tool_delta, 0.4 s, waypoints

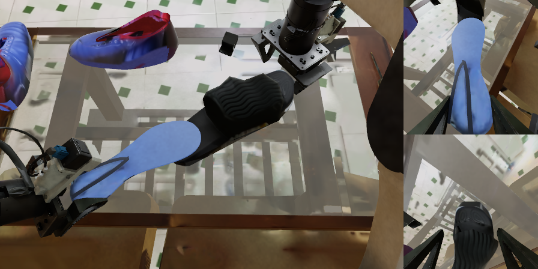R 153 485 352, 0 100 0, 59 0 -81, 92. L -188 482 126, 58 73 36, 53 -1 -85, 65. Camera 539, -1 91 41, 100 1 0

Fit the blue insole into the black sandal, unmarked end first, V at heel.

R500505539499500499501 L500500500500500500460
